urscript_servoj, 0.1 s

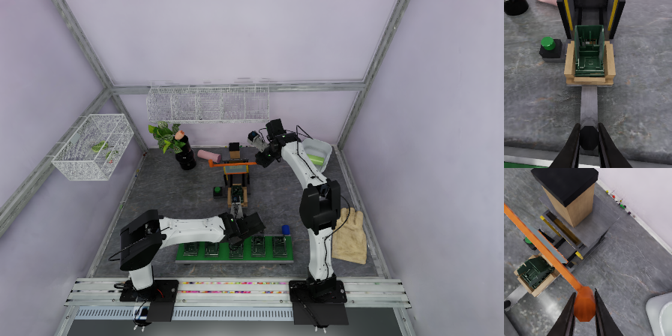R joints 17 119 115 -55 -18 -27, 475 -100 199, 37 45 -81, 76 -65 -1, 18. L joints -68 107 71 -36 -43 -65, 258 -8 83, 71 7 -70, 9 -100 -2, 20. Camera -128 -87 884, 63 2 -77, 1 -100 -2
servoj([0.3011, 2.0770, 2.0014, -0.9621, -0.3212, -0.4653]) # right
rq_move(205) # right
servoj([-1.1793, 1.8714, 1.2339, -0.6310, -0.7490, -1.1305]) # left
rq_move(199) # left

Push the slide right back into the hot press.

servoj([0.2997, 2.0578, 2.0155, -0.9536, -0.3393, -0.4555]) # right
rq_move(255) # right
servoj([-1.0535, 1.9225, 1.2937, -0.5002, -0.6773, -0.9264]) # left
rq_move(255) # left
